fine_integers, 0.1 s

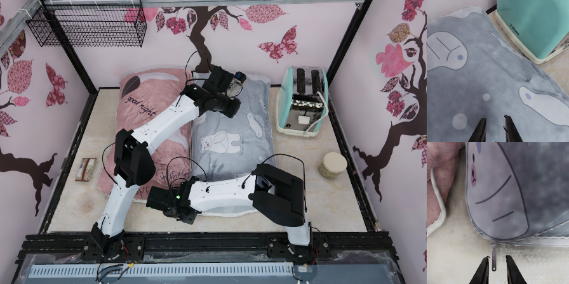R 112 86 34, 24 19 -95, -33 -90 -27, 19. L 448 -113 199, 52 -48 -70, -68 -73 -1, 20. Camera -175 -39 869, 57 1 -82, -1 -100 -2
11191,8615,3426,-28394,5365,-2933,1903,44828,-11277,19874,24777,-9864,10413,2010

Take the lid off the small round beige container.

11615,1678,7771,-29828,4581,-2322,2034,44540,-11006,19268,24987,-9938,10065,2042
